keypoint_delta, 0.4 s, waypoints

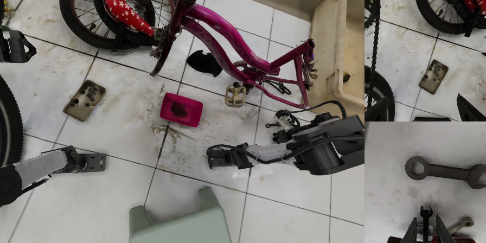R 541 702 95, -2 100 -1, 96 2 29, 23. L -364 401 257, -2 87 48, 100 0 4, 92. Camera 721, 13 97 22, 99 -13 0

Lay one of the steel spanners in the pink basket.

R500500498504500503496500498
